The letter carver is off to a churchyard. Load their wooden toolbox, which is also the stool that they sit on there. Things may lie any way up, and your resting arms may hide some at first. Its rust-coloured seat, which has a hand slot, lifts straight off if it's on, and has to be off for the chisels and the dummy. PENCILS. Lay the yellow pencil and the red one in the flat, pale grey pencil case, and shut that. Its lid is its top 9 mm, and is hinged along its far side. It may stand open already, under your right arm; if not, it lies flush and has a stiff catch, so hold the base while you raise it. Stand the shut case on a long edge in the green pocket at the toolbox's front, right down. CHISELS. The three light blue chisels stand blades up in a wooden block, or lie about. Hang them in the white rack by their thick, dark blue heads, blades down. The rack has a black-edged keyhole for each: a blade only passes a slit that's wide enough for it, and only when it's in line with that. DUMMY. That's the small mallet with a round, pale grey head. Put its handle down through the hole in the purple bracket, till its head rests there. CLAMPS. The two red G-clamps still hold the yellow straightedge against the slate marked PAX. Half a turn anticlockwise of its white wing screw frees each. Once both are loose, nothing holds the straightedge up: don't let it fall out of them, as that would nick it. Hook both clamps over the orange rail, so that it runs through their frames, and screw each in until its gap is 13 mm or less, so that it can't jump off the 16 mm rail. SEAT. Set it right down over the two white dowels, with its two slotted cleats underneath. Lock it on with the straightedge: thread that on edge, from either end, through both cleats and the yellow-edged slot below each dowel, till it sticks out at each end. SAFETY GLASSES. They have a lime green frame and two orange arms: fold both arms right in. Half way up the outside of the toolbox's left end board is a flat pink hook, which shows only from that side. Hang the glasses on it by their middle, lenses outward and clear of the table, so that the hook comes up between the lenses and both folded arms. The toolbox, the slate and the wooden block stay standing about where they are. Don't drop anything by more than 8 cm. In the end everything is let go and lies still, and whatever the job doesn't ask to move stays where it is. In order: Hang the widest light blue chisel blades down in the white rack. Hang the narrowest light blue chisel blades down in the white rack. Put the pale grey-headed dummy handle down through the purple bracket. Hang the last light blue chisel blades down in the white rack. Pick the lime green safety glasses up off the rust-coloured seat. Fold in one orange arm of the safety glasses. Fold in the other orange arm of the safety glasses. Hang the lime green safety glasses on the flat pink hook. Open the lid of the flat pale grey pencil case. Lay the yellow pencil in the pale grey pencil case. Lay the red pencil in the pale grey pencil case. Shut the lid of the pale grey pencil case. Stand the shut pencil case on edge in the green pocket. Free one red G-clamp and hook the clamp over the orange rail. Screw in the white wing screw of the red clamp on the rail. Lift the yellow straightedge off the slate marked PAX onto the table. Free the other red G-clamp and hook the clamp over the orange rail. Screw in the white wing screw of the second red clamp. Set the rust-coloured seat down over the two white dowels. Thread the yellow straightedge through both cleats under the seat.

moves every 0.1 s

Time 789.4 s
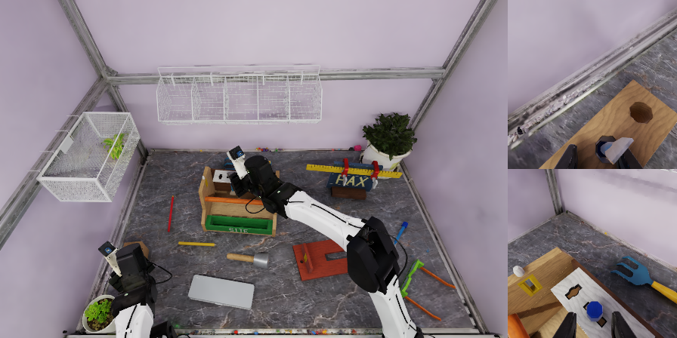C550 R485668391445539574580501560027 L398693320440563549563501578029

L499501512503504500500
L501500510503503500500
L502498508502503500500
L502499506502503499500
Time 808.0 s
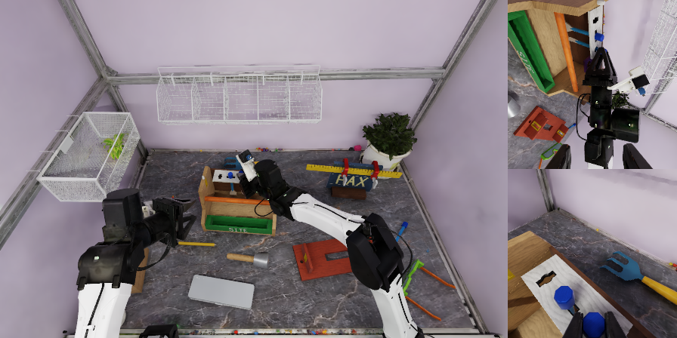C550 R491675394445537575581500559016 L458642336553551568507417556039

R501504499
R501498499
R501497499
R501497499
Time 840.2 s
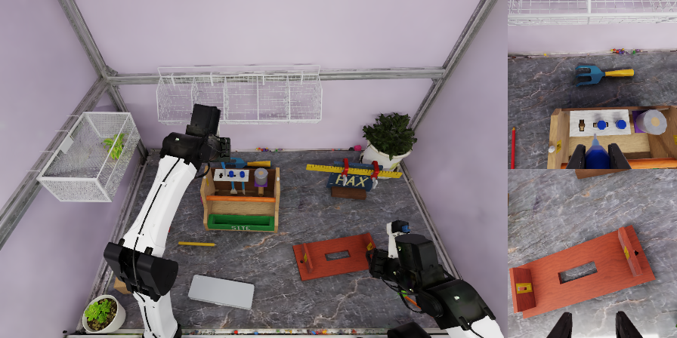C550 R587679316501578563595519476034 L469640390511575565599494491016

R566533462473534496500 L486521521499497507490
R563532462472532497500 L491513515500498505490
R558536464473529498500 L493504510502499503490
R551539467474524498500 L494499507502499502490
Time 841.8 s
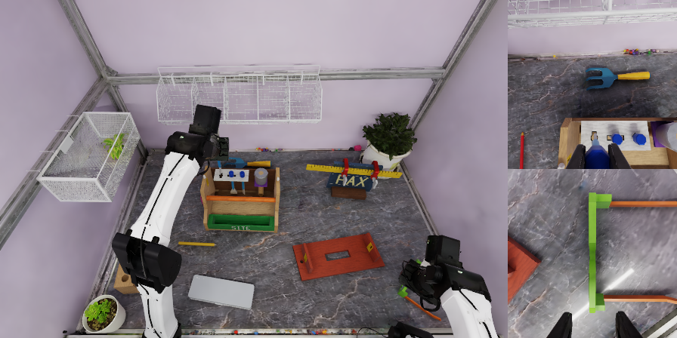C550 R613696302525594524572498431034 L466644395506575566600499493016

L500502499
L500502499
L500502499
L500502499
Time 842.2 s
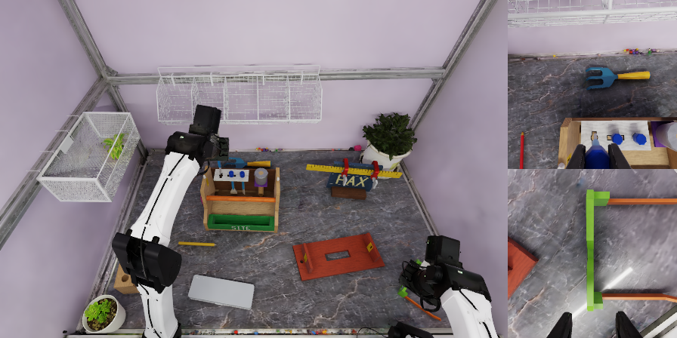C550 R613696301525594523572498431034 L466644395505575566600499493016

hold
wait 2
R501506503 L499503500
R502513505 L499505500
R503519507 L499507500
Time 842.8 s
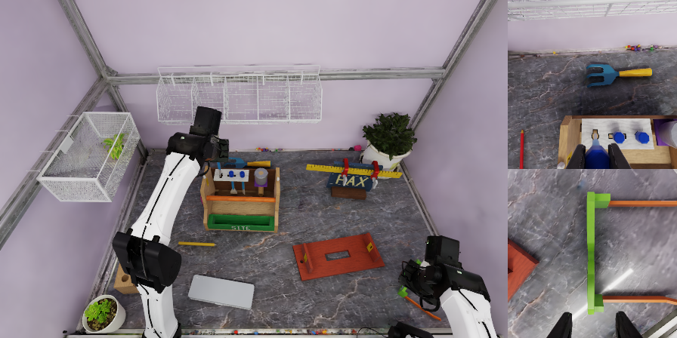C550 R613698302525594523572498431034 L466647395505577564600500493016

R503522506 L500505501
R503516507
R504512508 L501501499
R503511508 L500497498
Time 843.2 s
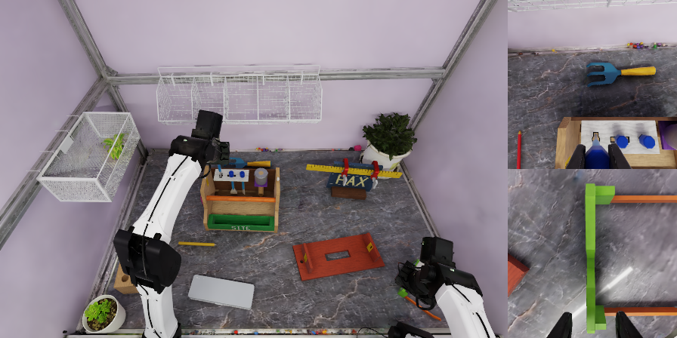C550 R614703303525594521572497430034 L466650396504577564600500493016

R503511506 L500495497
R502512505501500499500 L500494497
R501509504 L500490496503500498490
R501506503 L501490496504501498490
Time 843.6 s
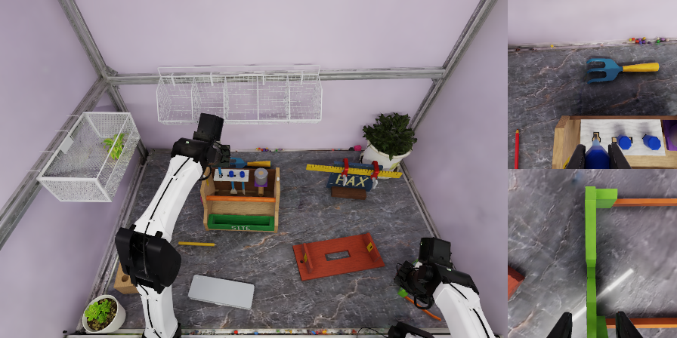C550 R615706304525594522571497430034 L466654396504578562600500493016

R501504502 L500489497504501498490
R500504501 L501487497505501498490
R499504500 L500482497505500498490
R499504500 L500480497505500498490
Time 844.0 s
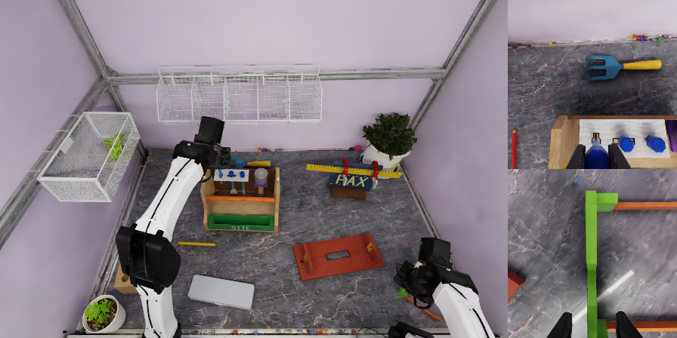C550 R615706304526594522571497430034 L466656396504579562600500493016

R499503500 L500479496505500498490
L500479496505500498490
L500479496505500498490
L500480497505500498490
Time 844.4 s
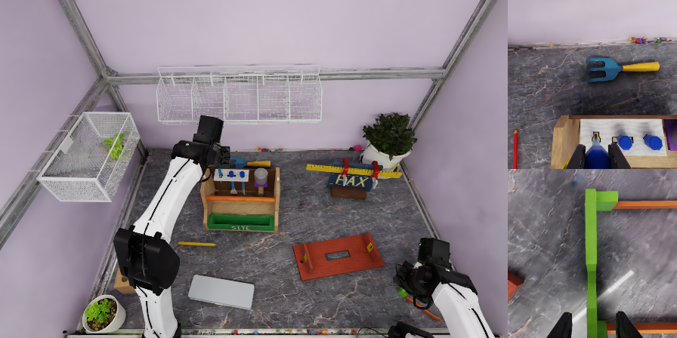C550 R615706304526594522571497430034 L466654395505577564600500493016

L501486498504500499490
L501494499
hold
L501504501
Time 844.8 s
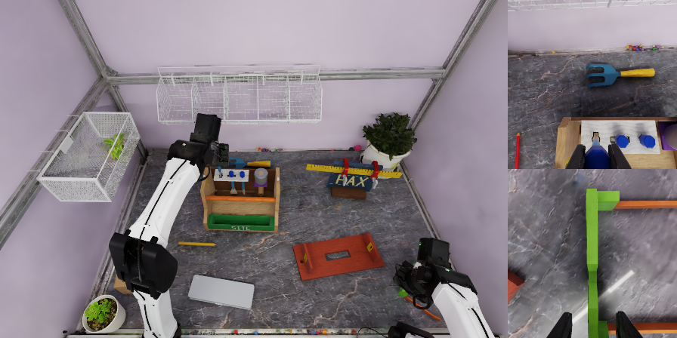C550 R615706304526594522571497430034 L465650395505575566600499493017

L501504501
L501504501
L501503501
L501503501
L501503501
L500503501
L500503501
L500503501
L500502500
L500502500
L500502501
L500502501
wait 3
R500500500500500500466 L500513501
R500500499500500500466 L500525501
R500500499500500500486 L500537500
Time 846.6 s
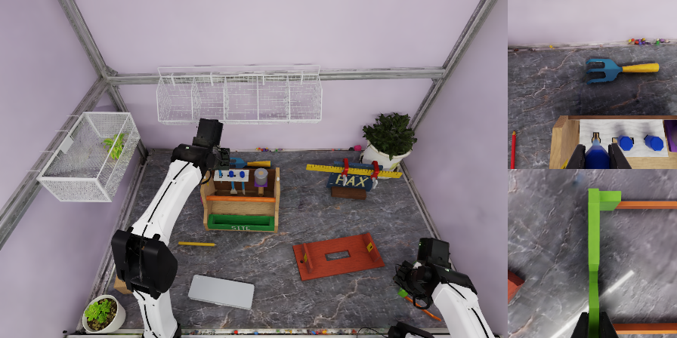C550 R615706304526594522571497430007 L466658395505577564600500493017

R500500499500500500495 L500530501
R500500499500500500495 L500519499503501499490
R500500500500500500495 L500507499505501499490
L501501499505501499490
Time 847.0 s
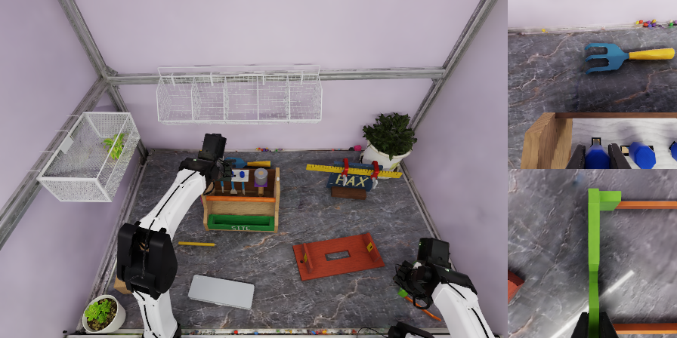C550 R615706304526594522571497430007 L466671395504579562600500494016

L501497500505501498490
L501495500505501498490
L501493500505501498490
L501492500505501498490
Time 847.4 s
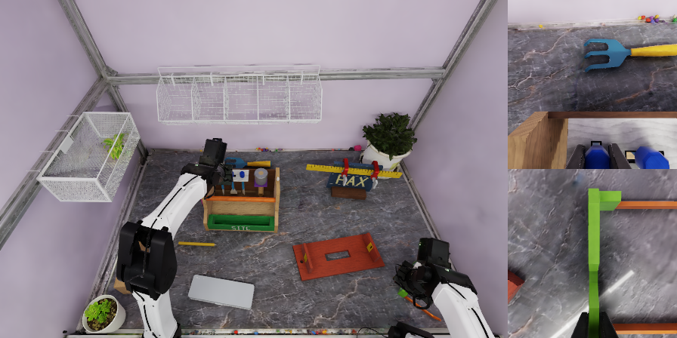C550 R615706304526594522571497430007 L466675395504578562600500494017

L501491500505501499490
L501494500504501499490
L501497500503501499490
L501497499503501499490
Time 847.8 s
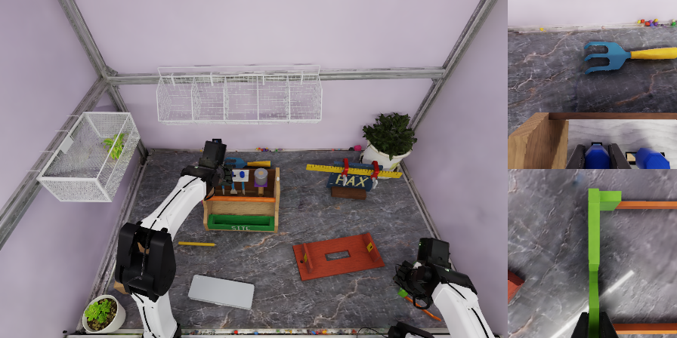C550 R615706304526594522571497430007 L466675395504576564600500494017

L501497499
L501497499
L501497499
L501497499
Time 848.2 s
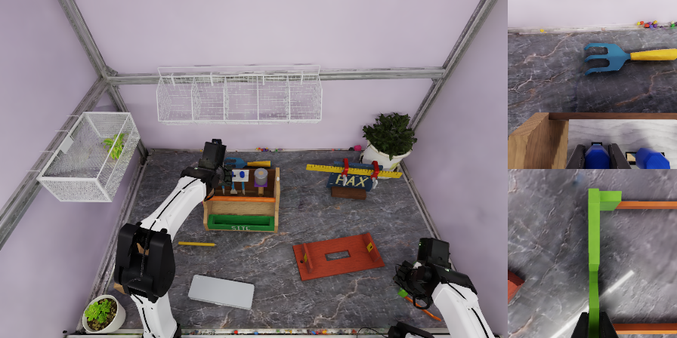C550 R615706304526594522571497430007 L466675395504576565600499494017

L501497499
L501497499
L501497499
L500497499
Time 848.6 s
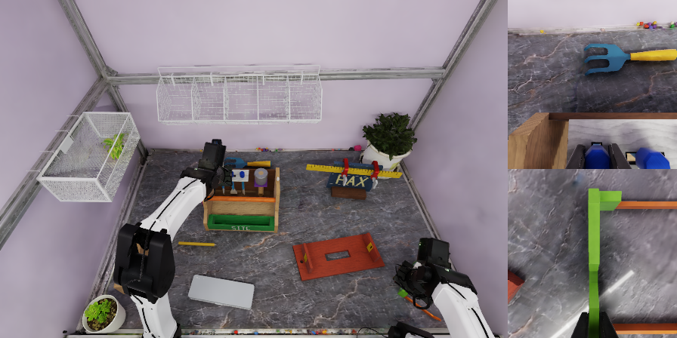C550 R615706304526594522571497430007 L466675395505575566600500493017

L500497499
L500497499
L500497499
L500497499
L500497500
L500497500
L500498499
L500498499
L500498500
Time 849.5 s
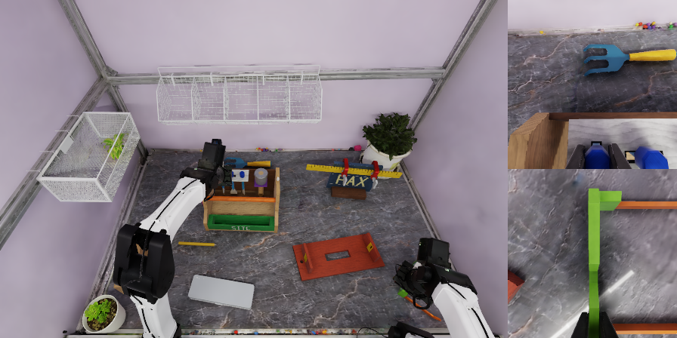C550 R615706304526594522571497430007 L466675395505575566600499493017

hold
hold
hold
R499476501500498500495 L500500500500500500516
R498451503501497500495 L500500500500500500516
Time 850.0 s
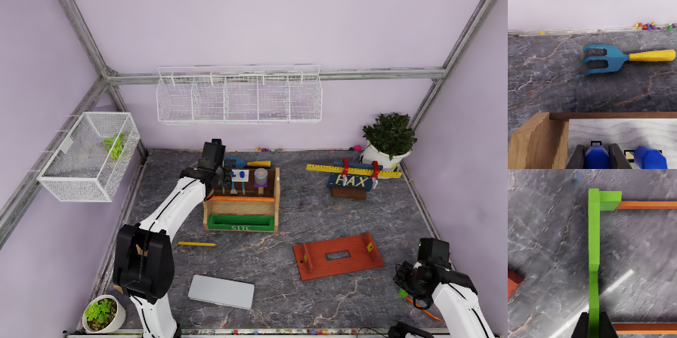C550 R614705304525594521571496430007 L466675395505575566600499493024

R493437524509489499495 L500500500499500500514
R489435545517481498495
R481447556522473499495
R476454562524469499495
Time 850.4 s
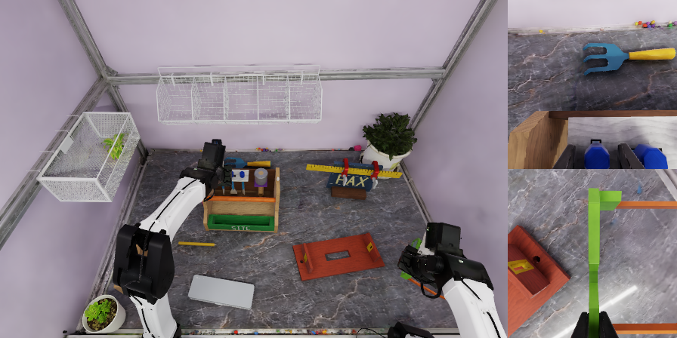C550 R612689314523590537582503443007 L466675395505576565600499493031

R468451566530464497495 L500484495
R461444569535460495495 L501468488
R449439561539458494495 L504457474497499493500
R441435553542457492495 L507453461493499486500
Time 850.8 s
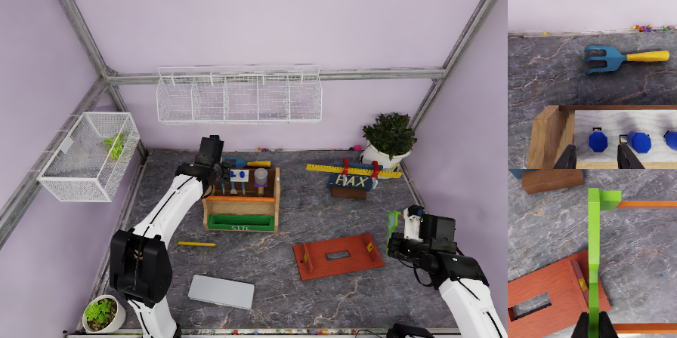C550 R602680330507577563597510478007 L465666391507576565600497493031

R433435542543457492495 L513459446486499477500
R430440532542458491495 L519470437480499471500
R429443526540459491495 L523481431475499467500
R428441524541460491495 L524485429472499465500
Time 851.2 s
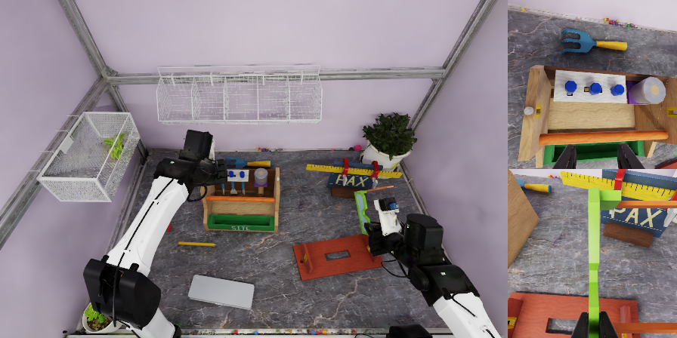C550 R582670340480554582597502523007 L469653375527579554595470496031

R427437523542460492495 L525483428472499464500
R426436522543460492495 L527479428473500463500
R426435518544460493495 L528475428473500462500
R425435513546459493495 L528475428473500462500
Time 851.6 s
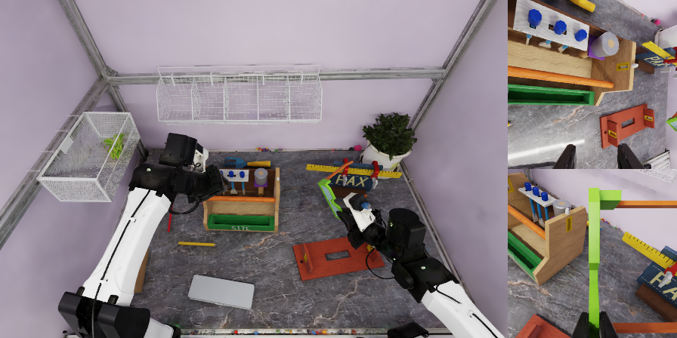C550 R561661347451533581581482556007 L474644355554575538580440506031

R426437500549459495495 L528479428471501462500
R428433489552459497495 L528481429470501462500
R432436472556460501495 L529479430470501462500
R437446460556461503495 L529476431470502462500
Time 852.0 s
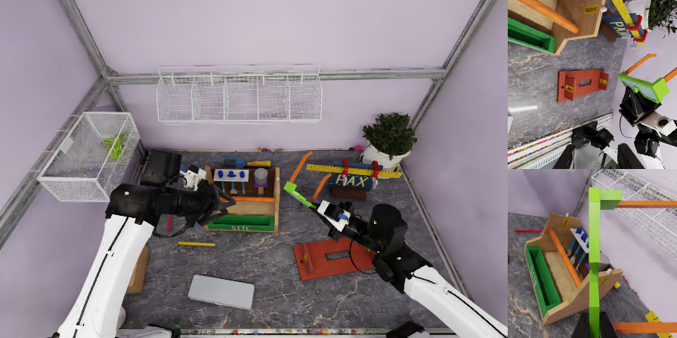C550 R539651347423509563553454571007 L481637333577559523555419523031

R442456448556463504495 L532475436472502463500
R445459441557464506495 L535476442473502464500
R459461450549471507495 L535485465480502473500
R473463461540479508495 L532493486486502483500
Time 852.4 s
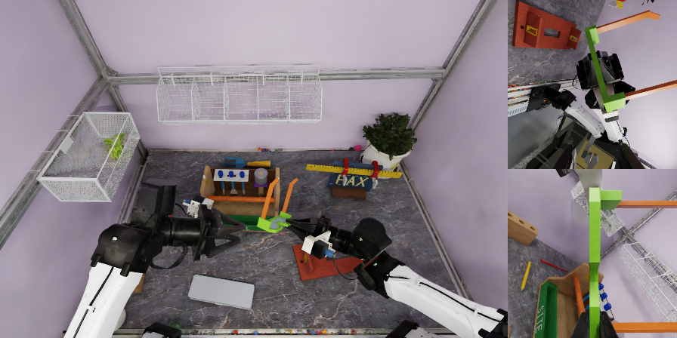C550 R521646334406490533529427561007 L489632314592538512530414540031

R489467476528488508495 L522497505492501491500
R496473485520493506495 L514502510494500495500
R499481491513496505495 L507505509495499497500
R499486494509497503495 L505507507496500499500
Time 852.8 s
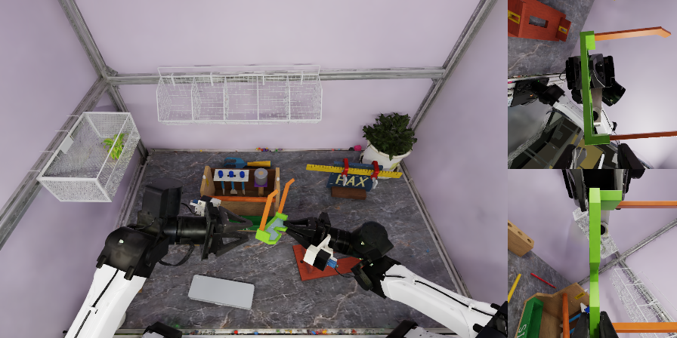C550 R519641330405482524528419551007 L492630315594533511525414544031

R499489496507498503495 L505508505496501500500
R499490497506498502495 L504508504497501500500
R499491498505499502495 L504507503
R499493498503499502495 L502505501
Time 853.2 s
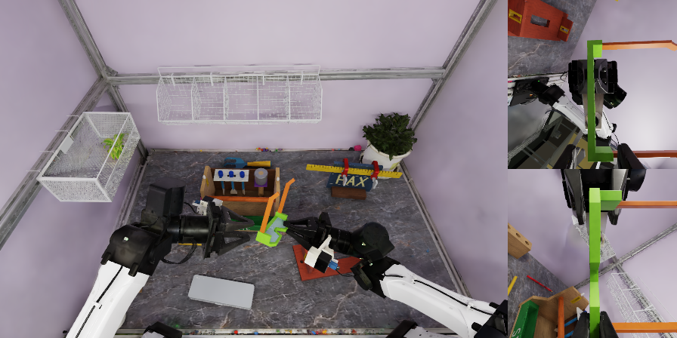C550 R519640329404480522528417548007 L493631316594533510525415546031

R500494499 L501502500
R499496500
R499498500
R499498501
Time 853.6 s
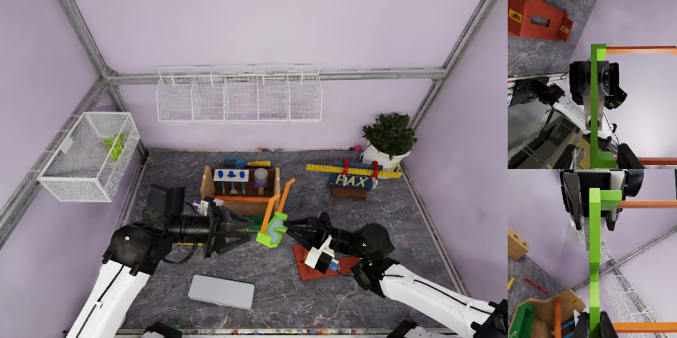C550 R518639329405479521529417547007 L493632316594533510525415546031

R500498501
R500498501
R500498501
R500498501
R500498501
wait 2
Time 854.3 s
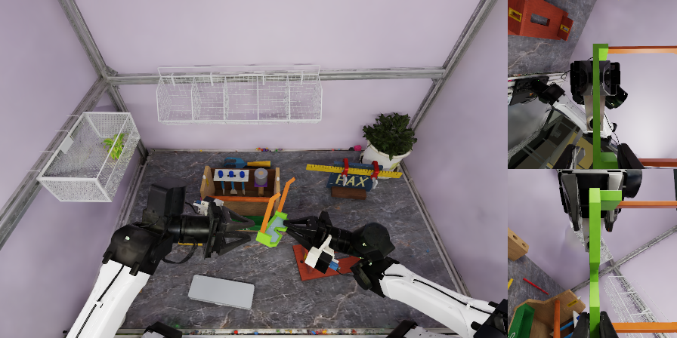C550 R518638329405478521529417547007 L494632316594533510525415546031

hold
hold
L506502501
L511504501
L513504502499499499500
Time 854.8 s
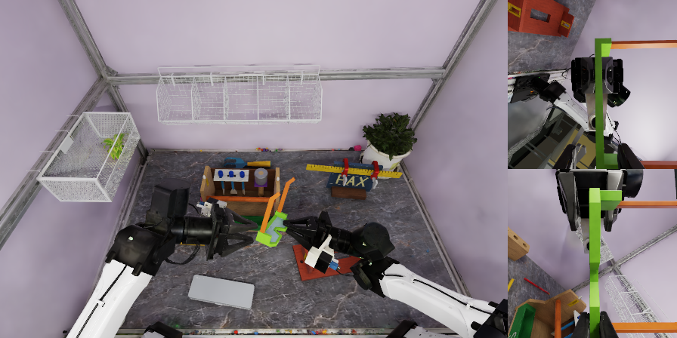C550 R518639329405479521529417548007 L496633315594533507526415546031

L509502505
L506500508501496499500
L506498508502496500500
L507499507502496500500
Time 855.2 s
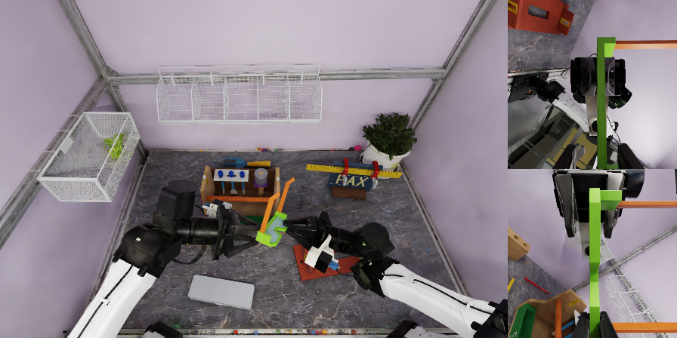C550 R518639329405479521529417548007 L498634315595532507525415547031

L508500506501496500500
L508502507501496500500
L505500507501496500500
L503498507501496500500
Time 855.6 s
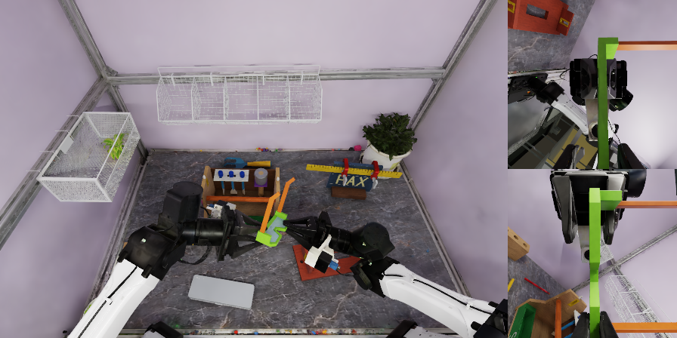C550 R518639329405479521529417548007 L500635315595532507525415547031

L501498506501497500500
L501498505501497500500
L501498505501497500500
L500499505501497500500
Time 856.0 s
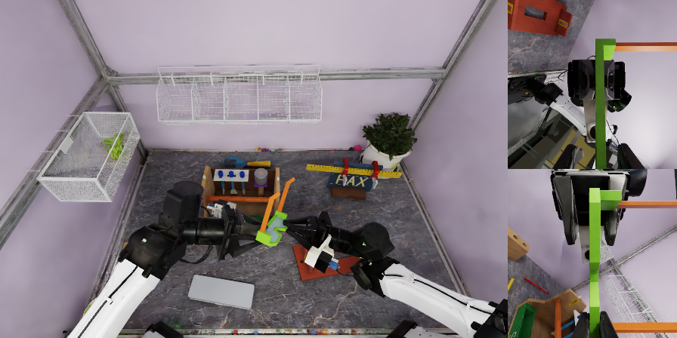C550 R518639329405479521529417548007 L501634316595531508524415547031

L500499504
L500499503
hold
hold
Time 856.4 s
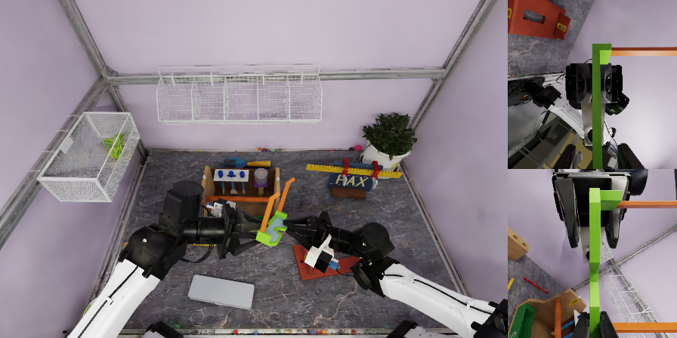C550 R518639329405479521529417548007 L501634317594532510523415547031

hold
hold
L500500499500500500468
L500500499500500500468
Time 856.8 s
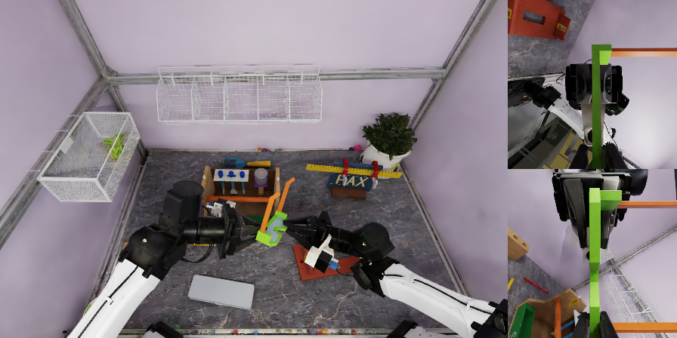C550 R518639329405479521529417548007 L501634317594532510523415547009

L500500499500500500487
L500500499500500500494
L500500499500500500494
L500500499500501500494
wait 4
R500500500501500500516
R500500500501500500516
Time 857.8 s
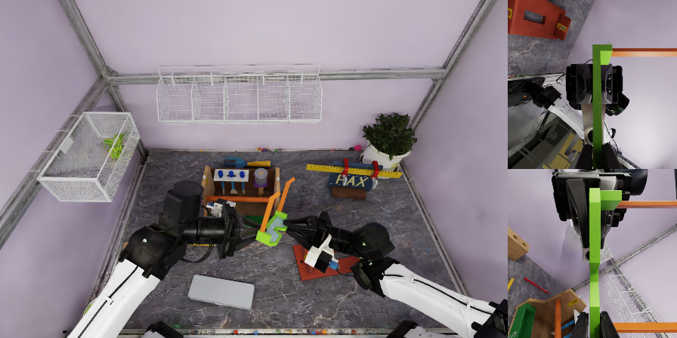C550 R518638329405479521529417548015 L501634317594532510523415548006

R500500500501500500513
hold
hold
hold
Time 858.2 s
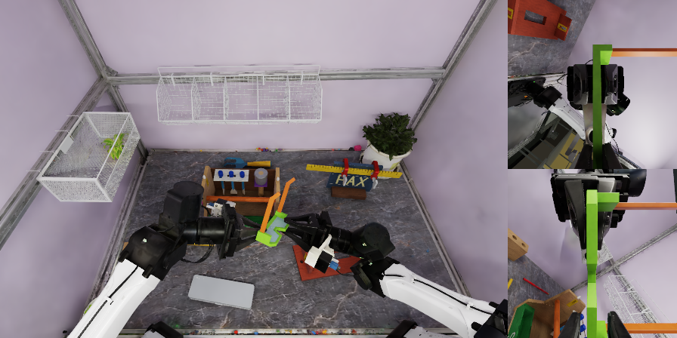C550 R518638329405478521529417547021 L501634316594532510524415547006

R508503499
R514504498
R518506496
R518510496
R515512497497499498500
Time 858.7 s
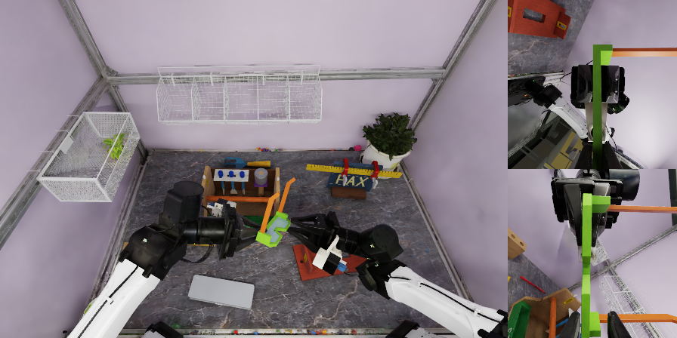C550 R523637328405477521530416544021 L501634316594531509524415547006

R513511497496499499500
R511512496496499499500
R510514496495499498500
R510515497495499498500
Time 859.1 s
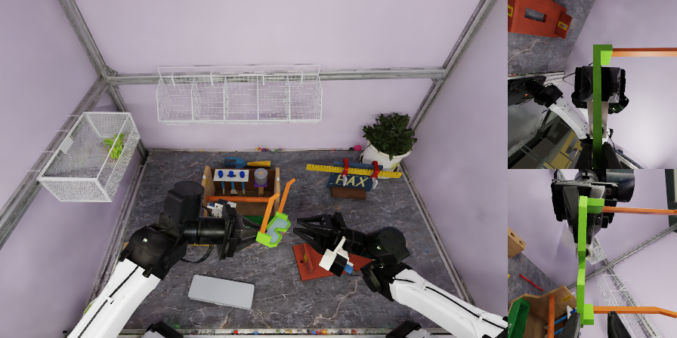C550 R526636327405476521531415543021 L501635316594532509524415547006

R509514497495499498500
R506515498494499498500
R503515498494499498500
R502514499495499498500
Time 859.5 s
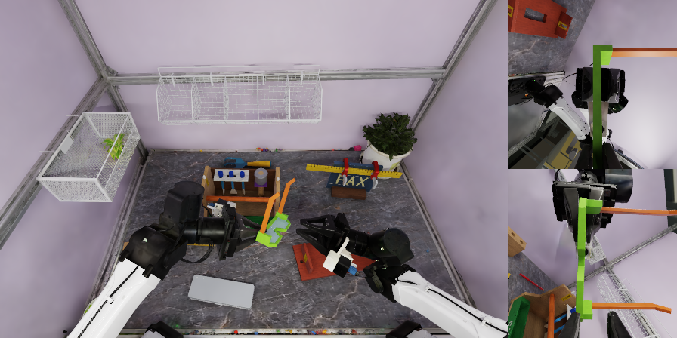C550 R527637327405476521531415543021 L501635316594532509524415547007

R502514500494499498500
R502514500495499498500
R502514500495499498500
R501512500495499498500
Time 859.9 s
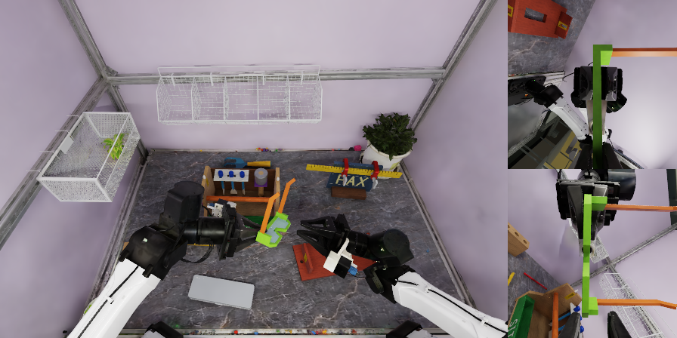C550 R528639327405478521530416545021 L501635316594532509524415547007

R500508500497499499500
R500504501
R500504501
R500502501
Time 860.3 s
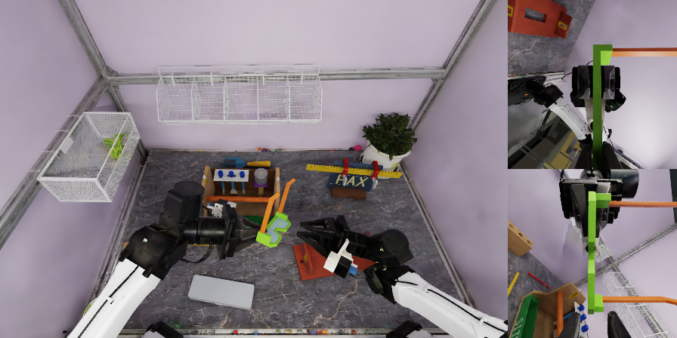C550 R528640327404479520529417547021 L501635316594532509524415547007

hold
hold
hold
R490508516489501497485 L492518515511498511494
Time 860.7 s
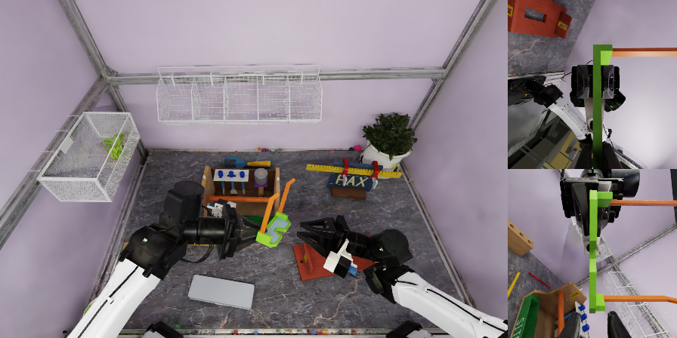C550 R528641327404479521528417548018 L501635316594532509524415547007

R480516532478501494485 L484537530522497521494
R478516549467503492493 L485536527520498520494
R481512556462505491500 L488528517513499515494
R488507554458506491500 L490525512512501514494
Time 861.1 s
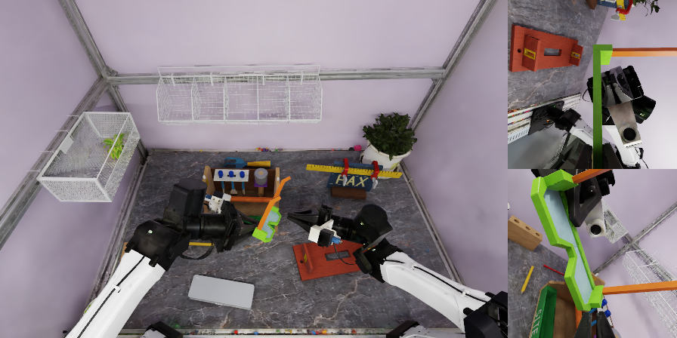C550 R522645341404493526524432569003 L498642324588543518536413533007

R493509551455506490500 L488527515515501515494
R494512551453508490500 L486534520517500518494
R493515549451510490500 L485538523517499520494
R485517546451513490500 L487536518514499518494
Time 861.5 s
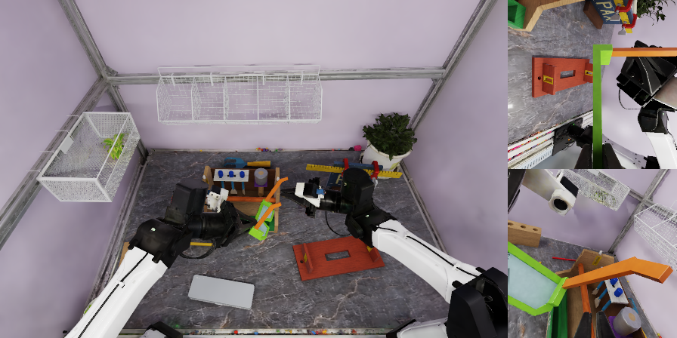C550 R520647359406512533527464589003 L495648329582551526548414520007

R480516543452516491500 L490531514511500514494
R482514533461515492500 L492524511509500511494
R485513521469513493500 L494521509508501509494
R492510508480508495500 L496517507505501507494
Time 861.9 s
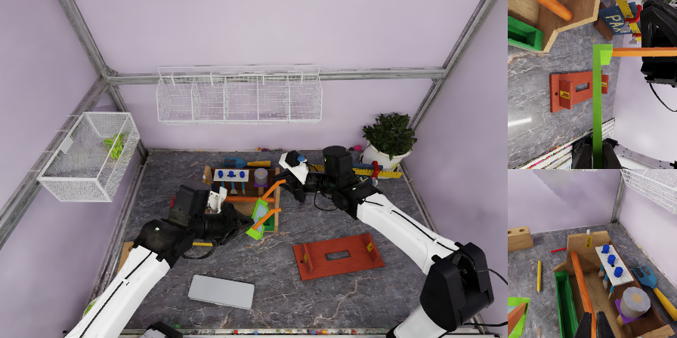C550 R516651371413530539539496592003 L493652332577556531555418512007

R496505502489505497500 L497515505503501505494
R498500499495502499500 L498513503501500504494
R496496499 L498512502
R495494499 L499511501
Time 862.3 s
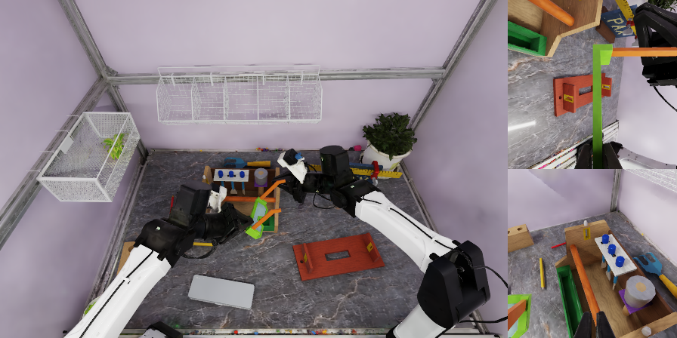C550 R516654371415535539543503590003 L492653333575557532557419511007

R495493499 L499511501
R495493499 L499510500
R496494500 L499507500
R498497500 L500503500
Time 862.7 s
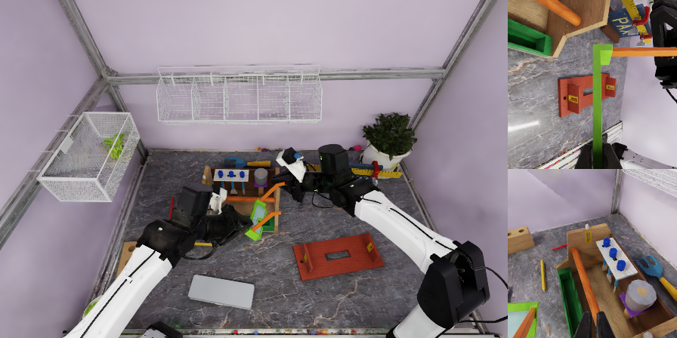C550 R515652371414534539542502591003 L492655333574559532559420511007

hold
hold
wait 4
R498496486
R496492472501499499500
